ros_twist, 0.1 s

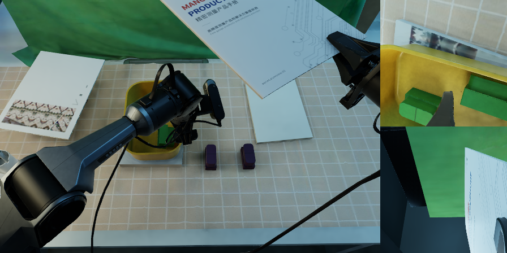R 328 -214 432, 85 53 2, -1 4 -100, 4. L 375 32 138, 36 3 -93, -91 -21 -36, 73. Camera -4 5 732, 52 1 -86, 1 -100 -1

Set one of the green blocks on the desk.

right_twist: {linear: {x: 0.000, y: 0.000, z: 0.000}, angular: {x: 0.00, y: 0.00, z: 0.00}}
right_gripper: {position: 0.000}
left_twist: {linear: {x: 0.008, y: 0.036, z: -0.014}, angular: {x: 0.15, y: 0.08, z: -0.26}}
left_gripper: {position: 0.073}
